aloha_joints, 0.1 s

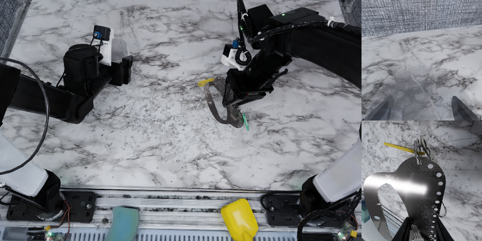R joints 24 93 67 -60 -23 5, 243 -124 101, -10 38 -92, 32 -86 -39, 32. L joints -19 94 26 45 -5 -2, 389 183 92, 90 -22 -38, -24 -97 0, 78. Camera -136 -7 707, 47 1 -88, 2 -100 -1
[-0.334, 1.638, 0.457, 0.778, -0.088, -0.035, 0.83, 0.420, 1.630, 1.163, -1.042, -0.405, 0.079, 0.34]

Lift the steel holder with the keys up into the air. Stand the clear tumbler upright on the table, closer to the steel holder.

[-0.403, 1.681, 0.505, 0.762, -0.087, -0.039, 0.71, 0.363, 1.597, 1.190, -1.081, -0.515, -0.055, 0.00]
